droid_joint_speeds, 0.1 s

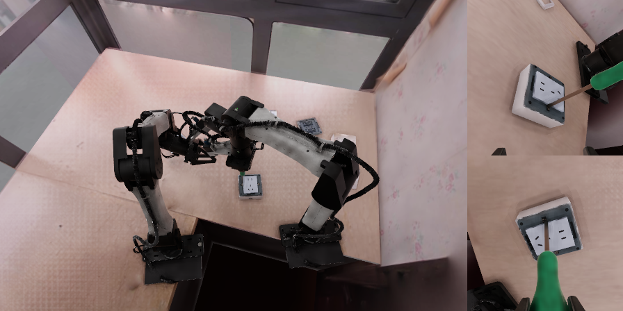R joints 48 95 92 -90 0 -20, 190 -22 187, -3 -3 -100, 92 -38 -2, 25. L joints -2 114 74 -85 64 84, 264 72 127, -28 -89 -36, -75 -3 66, 50. Camera -142 23 865, 48 -3 -88, -10 -99 -2

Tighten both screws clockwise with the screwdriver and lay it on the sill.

[0.00, -0.01, 0.01, -0.01, -0.01, 0.03, 1.00, 0.00, 0.00, 0.00, 0.00, 0.00, 0.00, 0.47]
